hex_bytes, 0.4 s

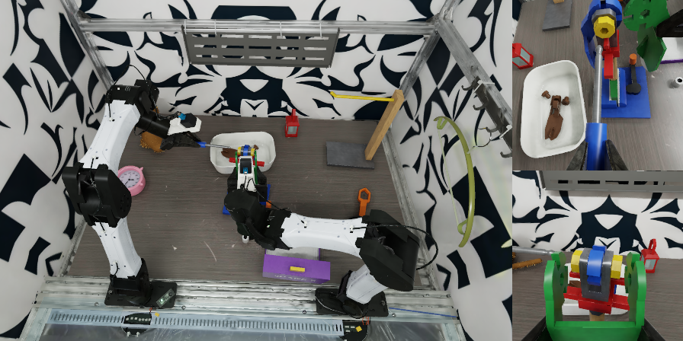R -25 673 460, -5 16 99, 100 0 6, 59. L -174 654 548, 77 64 2, -14 20 -97, 15. Camera 925, 0 82 57, 100 0 0

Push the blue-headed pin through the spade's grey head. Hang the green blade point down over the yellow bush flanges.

7F182781E72D800814CBA7FA8018007FF7F67FFFFF
